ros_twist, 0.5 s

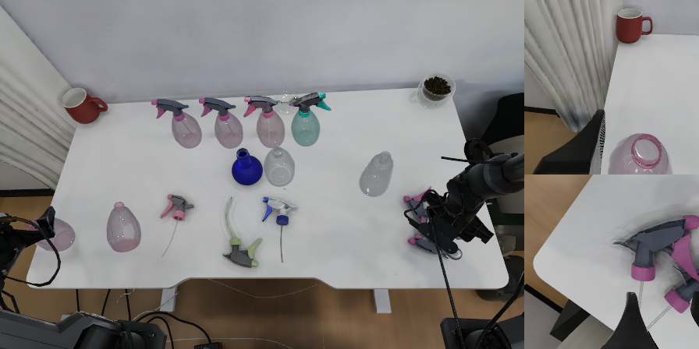R 249 -347 92, -1 -19 -98, 74 66 -13, 47. L 285 620 161, 90 13 -42, 14 -99 -2, 98. Camera 2 -1 850, 47 9 -88, 0 -100 -10

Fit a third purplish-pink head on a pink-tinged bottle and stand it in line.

right_twist: {linear: {x: -0.002, y: 0.000, z: 0.000}, angular: {x: 0.00, y: 0.00, z: 0.01}}
right_gripper: {position: 0.047}
left_twist: {linear: {x: -0.052, y: 0.007, z: -0.025}, angular: {x: -0.02, y: 0.05, z: -0.01}}
left_gripper: {position: 0.100}
